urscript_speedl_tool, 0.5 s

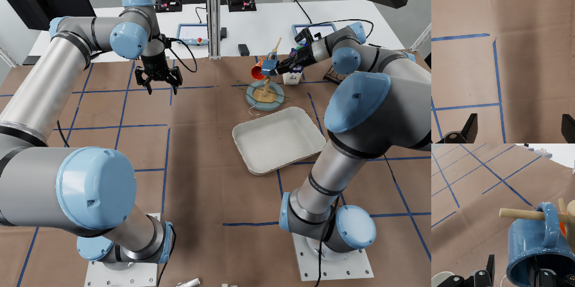R 228 685 752, -75 64 16, 45 31 84, 38. L -198 628 580, 2 99 -12, 100 -2 -6, 88. Camera 940, -2 86 51, 100 2 0

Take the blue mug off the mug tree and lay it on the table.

speedl(in_tool([0.001, 0.000, 0.008, 0.00, 0.00, 0.00]), a=5) # right
rq_move(145) # right
speedl(in_tool([0.000, 0.000, 0.000, 0.00, 0.00, 0.00]), a=5) # left
rq_move(0) # left
